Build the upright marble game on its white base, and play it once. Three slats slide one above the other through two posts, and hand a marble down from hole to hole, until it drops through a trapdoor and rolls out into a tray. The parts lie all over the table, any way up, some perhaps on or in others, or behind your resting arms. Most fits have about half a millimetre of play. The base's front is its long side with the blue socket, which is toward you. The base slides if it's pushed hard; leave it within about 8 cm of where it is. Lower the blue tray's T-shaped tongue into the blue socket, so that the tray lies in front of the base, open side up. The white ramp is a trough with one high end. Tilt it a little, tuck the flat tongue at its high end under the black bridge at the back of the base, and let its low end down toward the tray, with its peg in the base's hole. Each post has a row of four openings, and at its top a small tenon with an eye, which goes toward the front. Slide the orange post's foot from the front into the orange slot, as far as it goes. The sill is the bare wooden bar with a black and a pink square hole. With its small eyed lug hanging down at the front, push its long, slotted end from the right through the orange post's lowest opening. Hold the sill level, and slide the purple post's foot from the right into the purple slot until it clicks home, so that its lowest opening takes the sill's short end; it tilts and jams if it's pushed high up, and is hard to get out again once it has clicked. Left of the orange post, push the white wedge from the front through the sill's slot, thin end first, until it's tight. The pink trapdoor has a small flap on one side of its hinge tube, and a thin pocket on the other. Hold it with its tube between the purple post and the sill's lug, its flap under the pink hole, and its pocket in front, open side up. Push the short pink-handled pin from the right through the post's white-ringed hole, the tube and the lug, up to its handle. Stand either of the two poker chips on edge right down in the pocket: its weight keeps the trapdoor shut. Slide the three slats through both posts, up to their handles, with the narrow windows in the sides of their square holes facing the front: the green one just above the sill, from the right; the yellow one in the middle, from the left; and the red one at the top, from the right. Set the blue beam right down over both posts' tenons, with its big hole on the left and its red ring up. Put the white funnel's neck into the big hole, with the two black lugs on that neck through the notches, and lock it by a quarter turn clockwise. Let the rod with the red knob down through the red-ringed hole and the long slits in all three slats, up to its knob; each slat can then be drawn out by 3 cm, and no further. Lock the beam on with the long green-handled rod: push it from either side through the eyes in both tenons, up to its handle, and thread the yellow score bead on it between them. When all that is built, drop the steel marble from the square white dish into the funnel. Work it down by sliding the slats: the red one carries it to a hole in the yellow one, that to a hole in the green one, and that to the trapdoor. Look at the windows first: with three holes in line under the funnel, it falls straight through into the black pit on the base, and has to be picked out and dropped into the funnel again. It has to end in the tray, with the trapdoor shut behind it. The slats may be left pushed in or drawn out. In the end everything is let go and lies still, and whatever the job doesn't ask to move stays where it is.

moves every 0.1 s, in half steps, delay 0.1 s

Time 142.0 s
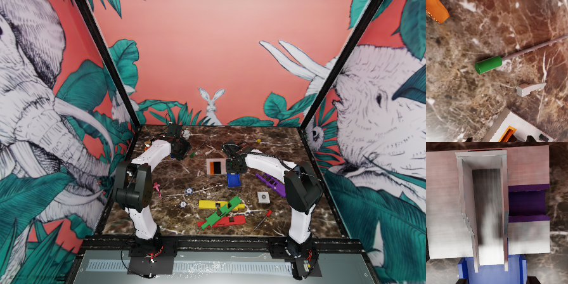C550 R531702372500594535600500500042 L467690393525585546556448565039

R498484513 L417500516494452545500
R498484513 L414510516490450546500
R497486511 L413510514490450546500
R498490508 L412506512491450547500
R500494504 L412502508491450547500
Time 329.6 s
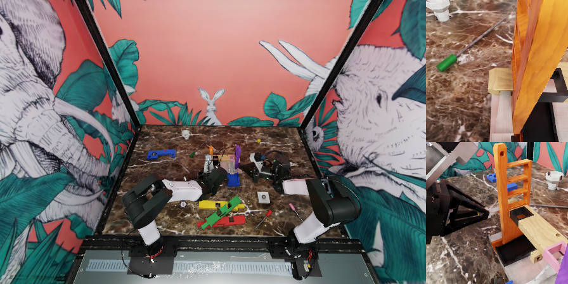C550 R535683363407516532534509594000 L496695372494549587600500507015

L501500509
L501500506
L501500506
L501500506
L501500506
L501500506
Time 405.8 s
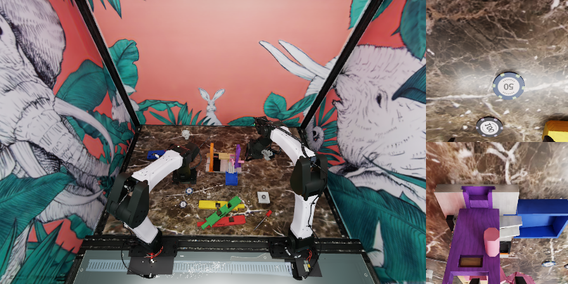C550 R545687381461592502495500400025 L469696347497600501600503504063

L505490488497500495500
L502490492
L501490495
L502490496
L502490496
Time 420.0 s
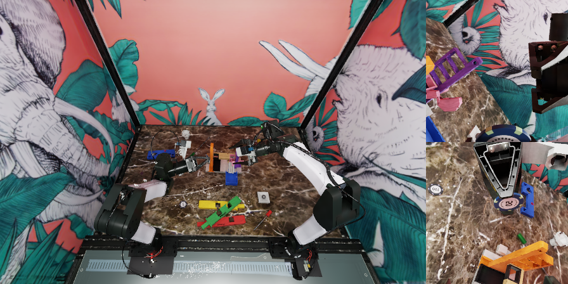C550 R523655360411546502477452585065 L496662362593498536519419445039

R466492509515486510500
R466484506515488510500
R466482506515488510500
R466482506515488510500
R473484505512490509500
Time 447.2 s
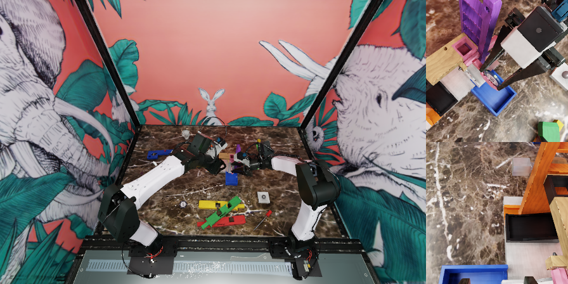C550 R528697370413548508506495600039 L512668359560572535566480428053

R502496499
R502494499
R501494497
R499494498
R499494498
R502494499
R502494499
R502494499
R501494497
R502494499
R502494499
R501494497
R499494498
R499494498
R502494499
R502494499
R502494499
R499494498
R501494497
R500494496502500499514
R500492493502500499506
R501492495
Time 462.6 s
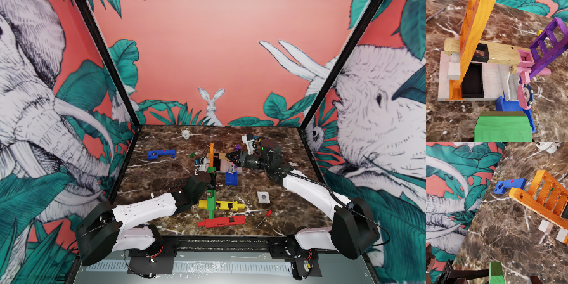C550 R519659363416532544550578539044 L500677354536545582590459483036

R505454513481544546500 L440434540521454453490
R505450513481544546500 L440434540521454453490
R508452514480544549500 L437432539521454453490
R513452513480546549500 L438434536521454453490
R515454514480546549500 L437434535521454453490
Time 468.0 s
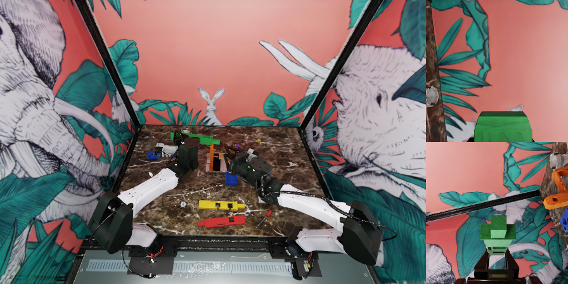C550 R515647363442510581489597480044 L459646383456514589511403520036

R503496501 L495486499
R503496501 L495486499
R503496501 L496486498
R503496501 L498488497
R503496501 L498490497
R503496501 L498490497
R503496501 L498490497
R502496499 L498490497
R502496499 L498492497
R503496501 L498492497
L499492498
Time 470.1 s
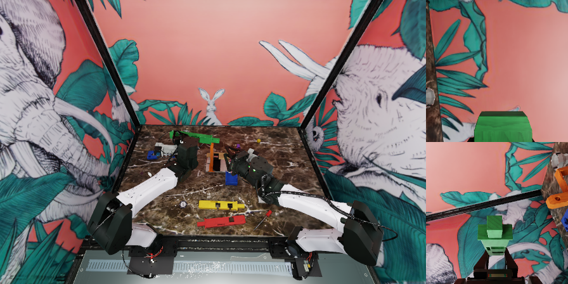C550 R515646363442509581489597481044 L459644383456513589510402519036

hold
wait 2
R481502523500502500500
R463502543
R453506558500504500500
R459514549
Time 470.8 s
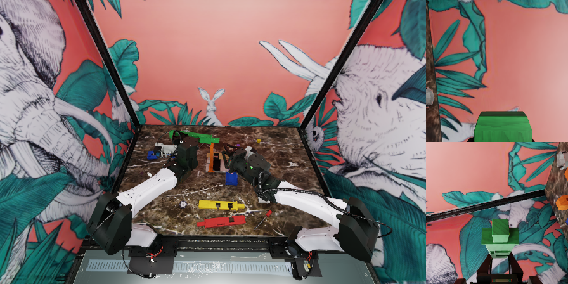C550 R511645366442508581488598481044 L459644383456512589510402519036

R471516542
R478510538
R483510538
R488514528
R490516522
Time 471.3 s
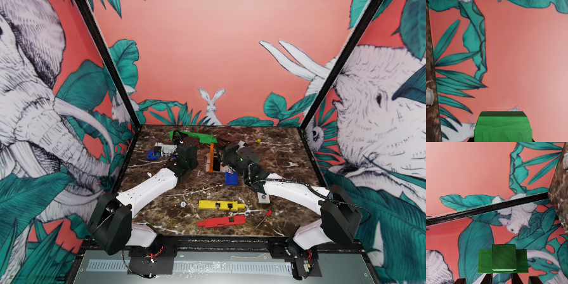C550 R505645374443508582488598482044 L459644383456512589510402519036

R489516520
R485516523
R485518523
R485520523
R485518523
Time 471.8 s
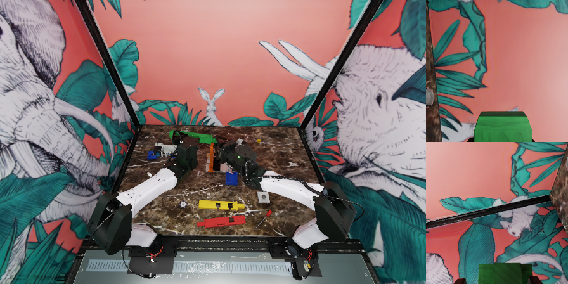C550 R504645377444508582487598482044 L459644383456512589510402519036

R490518518
R493518511
R495518508
R495518508
R495520508
R495520508
R495518508
R495520508
R495520508
R495520508
R495520508
R495520508
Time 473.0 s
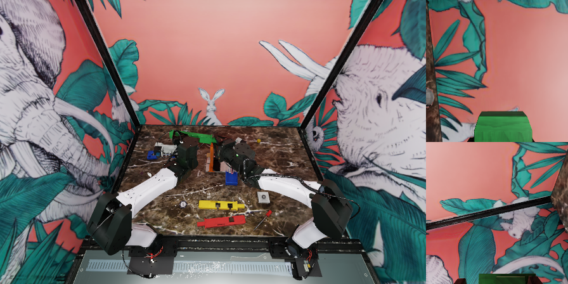C550 R503645379444508583487598482044 L459644383456512589510402519036

R496516505
R497510502
hold
hold
hold
R500502500499500498462
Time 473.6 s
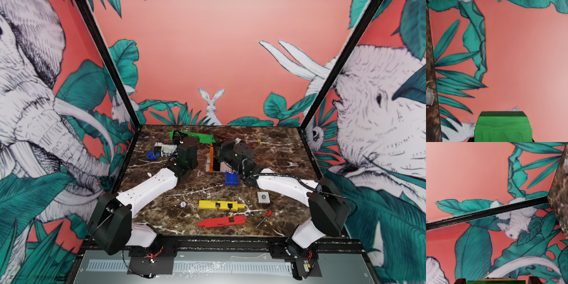C550 R502647379444509582488598481044 L459644383456512589510402519036

R500502500499500498462
R500502500499500498482
R500500500500500500491
R500500500500500500491
R500500500500500500491
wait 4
L500502500500500500516
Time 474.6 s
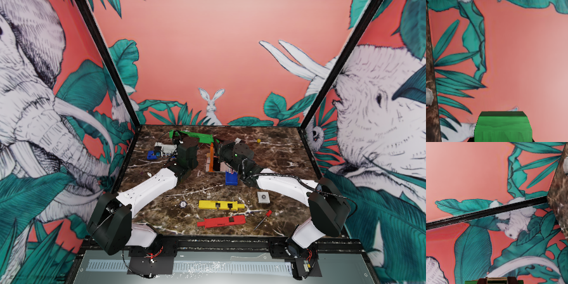C550 R502648379444509582488598481016 L459644383456512589510402518036

L500502500500500500516
L500502500498500501512
hold
hold
hold
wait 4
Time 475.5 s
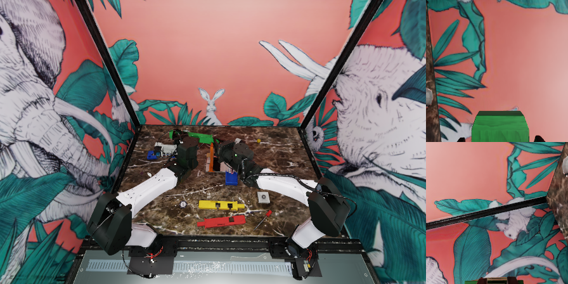C550 R502648379444510582489598481016 L459644383456512589510402518050

hold
hold
hold
L513498479
L523494456
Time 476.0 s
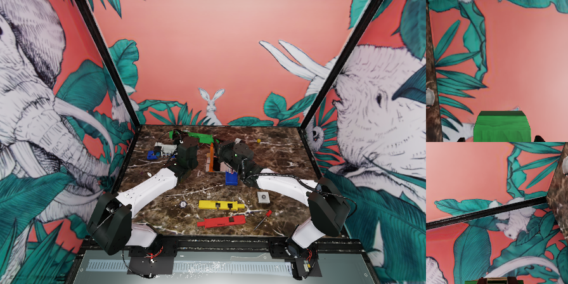C550 R502648379444510582489598481016 L459644383456513589511402519050

L531490438
L527492428
R525500483494502494490 L514504457501502506500
R551504468488502488490 L506516487502508515500
R574506452483502482490 L503522510503514521500
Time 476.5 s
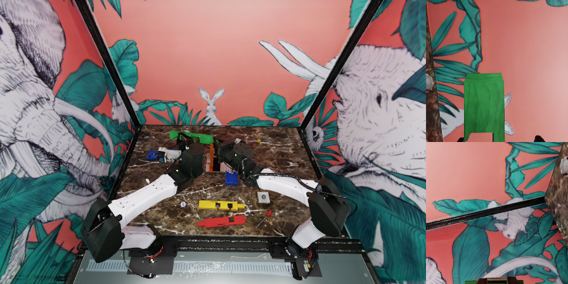C550 R503648379444512582490597480016 L466641373459511591511402517050

R562506459486502485490 L505514513503514517500
R559522458484502481490 L514502520507518517500
R561544457480502477490 L519500524508524518500
R574554448474500471490 L521510527507528524500
R556540458480500477490 L519510521505522520500
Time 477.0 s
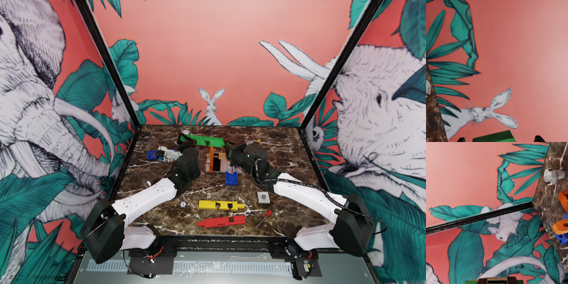C550 R516645371447521582496596473016 L465642376465505594523404513050

R560542460478498478490 L525508523507524519460
R565554460472498477490 L526510524508528521460
R579568453466498474490 L526512529507530524468
R564570455467496475490 L510512522504520523467
R570578454461496474490 L491512524506512526468
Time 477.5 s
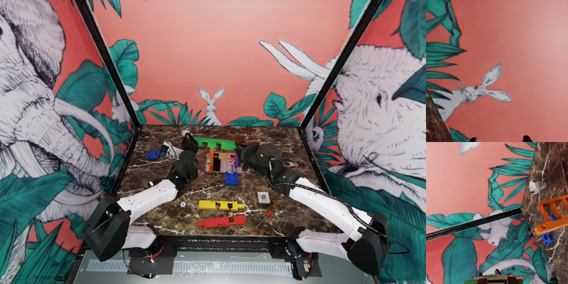C550 R528644367451529582501594467016 L472643379484498599533406504024

R573584455458494476490 L487512526508512525485
R580578458457494479490 L519516524507526528500
R556558465469494486490 L526516517506524522500
R500500500500500500490 L500500500500500500500
R500500500500500500490 L500500500500500500500
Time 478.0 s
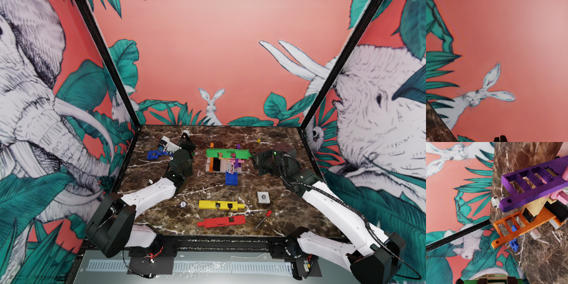C550 R543653362457549576508586449016 L469643384488494599545411500000

R498496504
R506498503
L502496499
L503496498
L503496498
R529492486494500497490 L505498501504510507500
R555486475490500494490 L508498505505518513500
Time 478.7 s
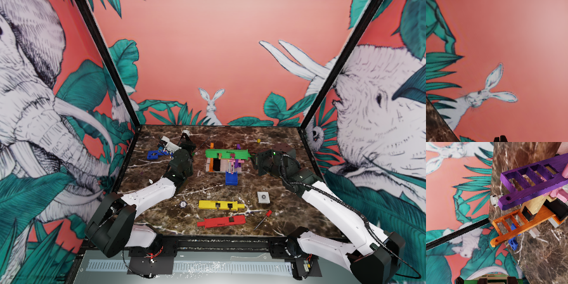C550 R543653362456549575509586449016 L469644384487495599545411501000

R575480463485500490490 L513500506508526518500
R553482464488496491490 L513502502507522517500
R550500463479492492490 L519504501509526520500
R559522466470490492490 L521502500510530522500
R573528466464492491490 L519504501510532524500
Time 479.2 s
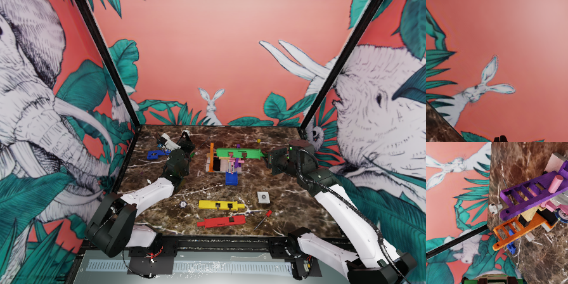C550 R556647359460554574509582444016 L469644386497492600553415495000

R561530473464490493490 L521504500510532524500
R540536477464484498490 L525502499511532523500
R531542482464484502490 L526502496510532522500
R529544483464486502490 L524504497510530522500
R527538487466486506490 L524508497509530523500
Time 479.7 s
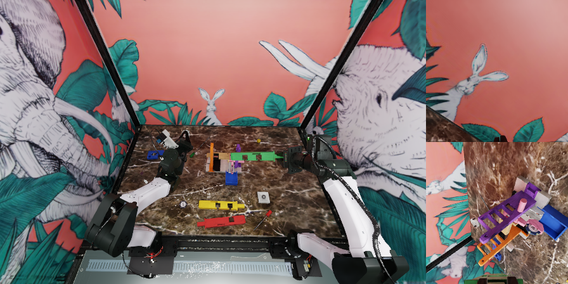C550 R572651359463568563509570429016 L470644387513489599561423483000

R524534490469486507490 L524510497509530523500
R525536492467488508490 L524514497508530521500
R524536493467488508490 L525516499508530521500
R531544498462490511490 L528520500508534525500
R541552503457492514490 L529518502511538531500
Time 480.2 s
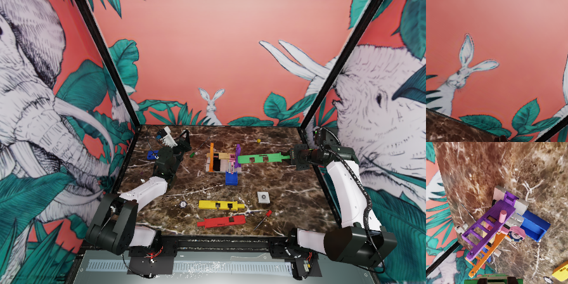C550 R581656362461577550509557418016 L472644388528488595566431472000

R531546498461492513490 L527512498511534526500
R528550500458492515490 L531506498513538527500
R525550499456492519490 L536498498517542529500
R521542500462492518490 L531498501515536526500
R520552502458496520490 L532504500513536527500
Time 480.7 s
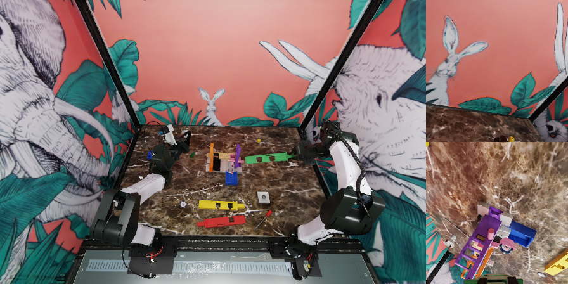C550 R592664368458584533506539408016 L474647389547491588570443457000

R514554504455496522490 L536510498513538530500
R509546504459498522490 L531514498511534526500
R502554511460500526490 L531520498509534527500
R491558512459502529490 L533526497509536527500
R484556521460504530490 L531524498509534527500
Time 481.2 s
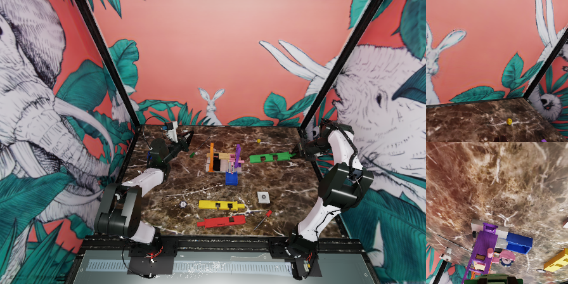C550 R599674376452586518503522403016 L478648390563494577568456441000

R474560527462506534490 L531528498509534527500
R464560526463510536490 L533532497509536527500
R458554523465512535490 L532532500509534527500
R451544511469510530490 L537542499508538530500
R440538496473506525490 L545548497509542534500
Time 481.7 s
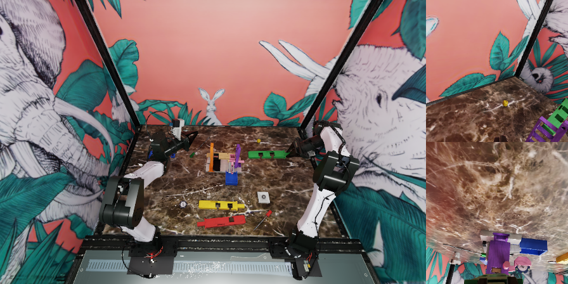C550 R599688387442581509496509400016 L484651392578502563561471426000

R444520487479504519490 L552558497511546538500
R455512482482502517490 L558566496509548539500
R467510475481502516490 L556572493508546537500
R473510474480502514490 L556568485505542532500
R472510472480502514490 L548562483505538527500
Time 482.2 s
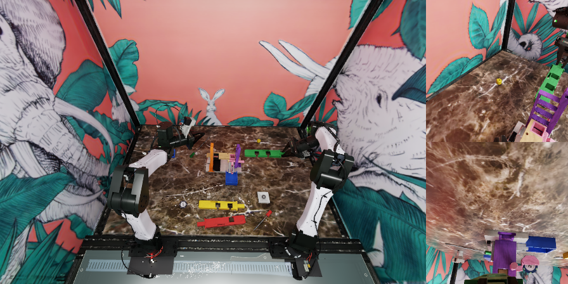C550 R596689389440580509495508400016 L491657395587515546548488413000

R472510472480502514490 L532550483501528518500
R472510472480502514490 L526544485500524516500
R471510471480500514490 L524540486498522513500
R471510471480500514490 L528534488500522512500
R473510470480500514490 L528534488499520510500
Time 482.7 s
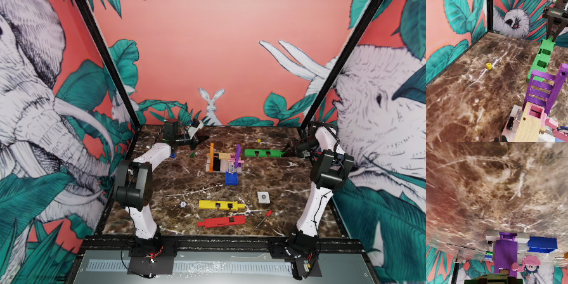C550 R596689390440580510495508400016 L496662394590526535537496407000

R473510470480500514490 L525536488498520508500
R473510470480500514490 L523534489498520508500
R473510470480500514490 L522532490500520507500
R473510470480500514490 L518528487498516504500
R474508471482500513490 L515524486496512500500
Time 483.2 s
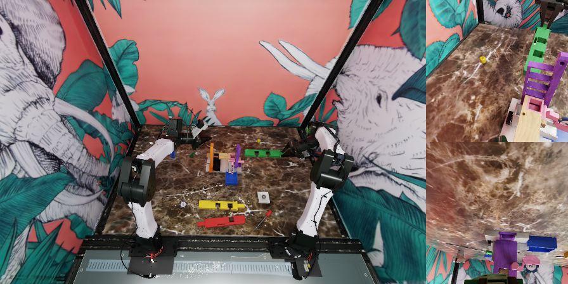C550 R595690389439579509495507400016 L499665395590531529530501405000

R478504478484500509490 L512520486495510499500
R485504486490500506490 L512516488496510498500
R491504489491500505490 L513516490496508498500
R495504491493500504490 L511514491495508496500
R495504491493500504490 L511512491495508496500
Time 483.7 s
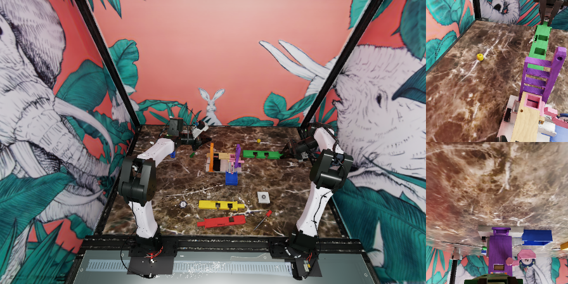C550 R593690387436577505494502400016 L499666394590533528529501404000

R495504491492500502490 L511514491495508496500
R495504491492500502490 L511512491495508496500
R496506493494500501490 L511512491495508496500
R496504493495500503490 L511512491495508496500
R497504495 L511512491495508496500
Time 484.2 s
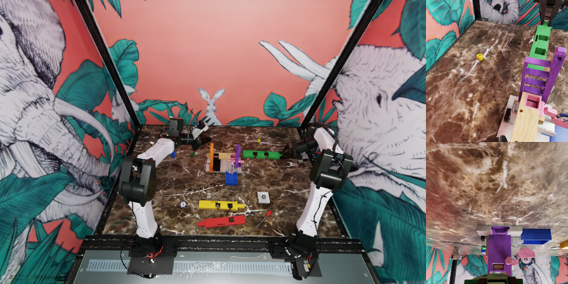C550 R593690387436577505494502400016 L499666394590533528529501404000

R497504495 L511512491495508496500
R497504495 L510512494496506498500
R497506495 L507508496
R497504495 L503502498
R497504495
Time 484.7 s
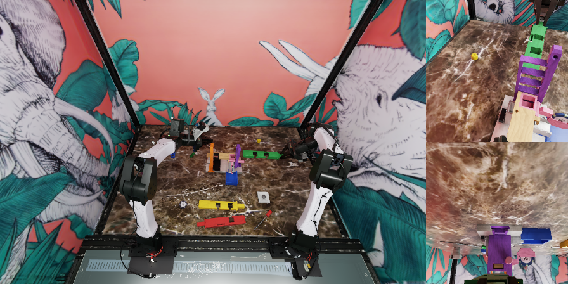C550 R593690386436577505494501400016 L500668393591532525526499404000

R497502495
R497502495
R497502495
R497502495
R497502495
R497502495
R497502495
R498502497
R498502497
hold
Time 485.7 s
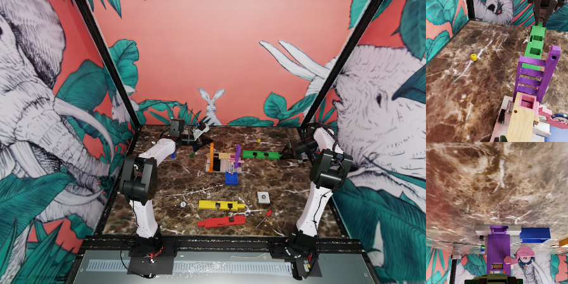C550 R592690386435576504494500400016 L500668393592532524526499403000

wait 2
L500506500
L500514500
L500520500
L499526498502500499500
L500530496
L500534496
L498534497497500499500
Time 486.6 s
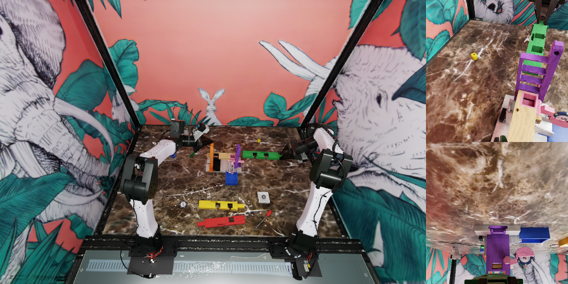C550 R592690386435576503494500400016 L501670393592532524526500403000

L497534495494498501500
L496536493492498502500
L494536494489496504500
L494542494487496505500
L491550493483494507500
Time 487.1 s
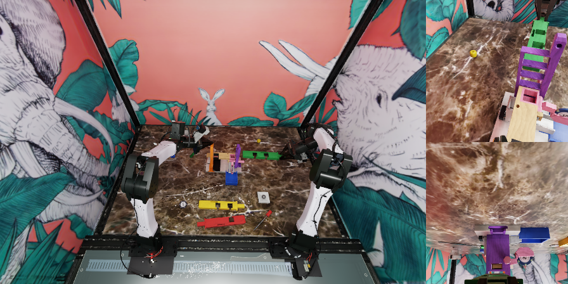C550 R592690386435576503494499400016 L501673393592532524526499403000

L491558493482494508500
L490566492477492509500
L489574490476492510500
L488582491472490512500
L487588489469490514500
L486594488467488515500
L486596488465488516500
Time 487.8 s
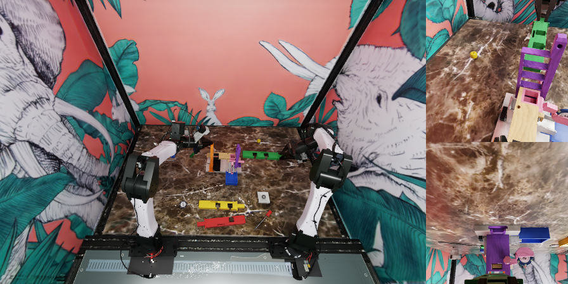C550 R592690386435576503494499400016 L501673394592531524525500403000

L485600486465488516500
L483606487462488518500
L482610485462486518500
L482610485462486518500
L482610485462486518500
L482610485462486518500
L482610485462486518500
L482610485462486518500
L482610485462486518500
L482610485462486518500
L482610485460486519500
R495502503 L482610485462486518500
R490504503500496500490 L482610485462486518500
R485504506 L482610485462486518500
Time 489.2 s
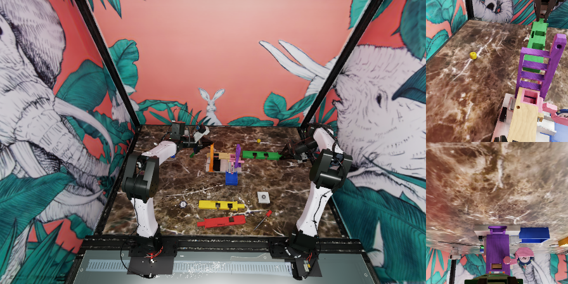C550 R592690386435576503495499400016 L501673394592530524525500403000

R484504509500496500490 L482610485462486518500
R485502511502496499490 L482610485462486518500
R488498512503496498490 L482610485462486518500
R494494513 L482610485462486518500
R500490512 L482610485462486518500
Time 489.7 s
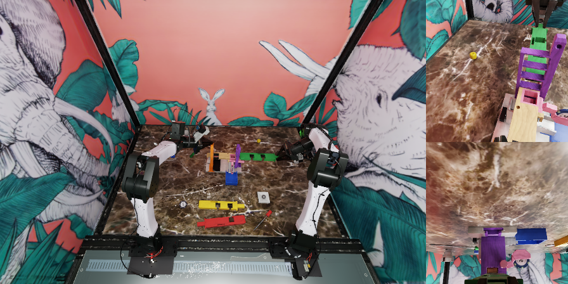C550 R588693386434576499498497400016 L501673394592530524525500403000

R504490511 L482610485462486518500
R507490512 L482610485462486518500
R507490512 L482610485462486518500
R507490512 L482610485460486519500
R506490510 L482610485460486519500
R506490510 L482610485462486518500
R505492509 L482610485462486518500
R505492509 L482610485462486518500
